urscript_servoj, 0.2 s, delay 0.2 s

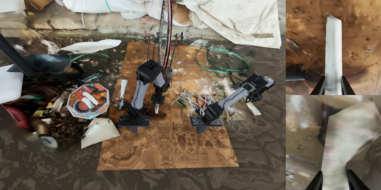R joints -63 160 135 -63 1 -68, 238 -712 53, 0 -1 -100, 9 -100 1, 41. L joints -44 110 44 -22 1 -29, 195 70 65, 0 -1 -100, -24 -97 1, 27. Camera -496 191 1057, 62 0 -78, 0 -100 0
servoj([-1.1001, 2.7946, 2.3484, -1.0980, 0.0127, -1.1892]) # right
rq_move(142) # right
servoj([-0.7621, 1.9263, 0.7663, -0.3913, 0.0184, -0.5142]) # left
rq_move(181) # left

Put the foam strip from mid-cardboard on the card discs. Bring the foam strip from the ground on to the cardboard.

servoj([-1.0999, 2.8127, 2.3778, -1.1147, 0.0135, -1.1861]) # right
rq_move(156) # right
servoj([-0.7621, 1.9263, 0.7665, -0.3941, 0.0201, -0.5136]) # left
rq_move(193) # left
